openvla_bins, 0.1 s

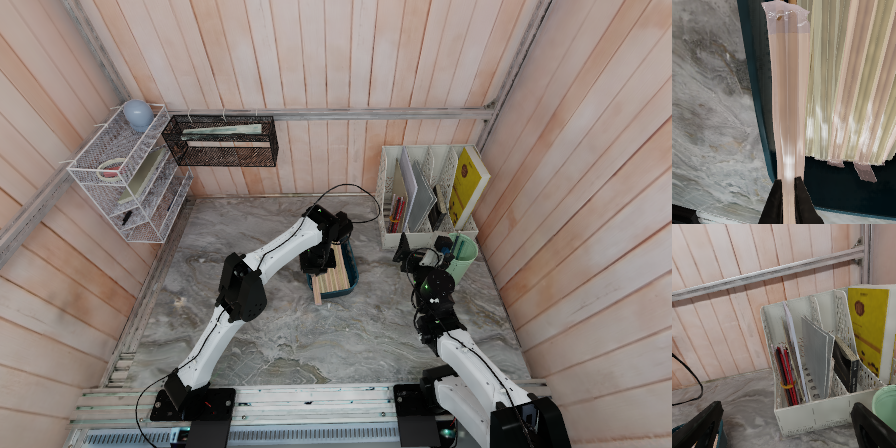R 224 42 775, 6 -80 60, 98 18 13, 91. L -67 153 896, -16 64 75, 97 -1 23, 9. Camera 885, 0 -63 -77

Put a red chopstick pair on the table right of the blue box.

128 128 128 128 128 128 255 131 133 124 127 137 139 5
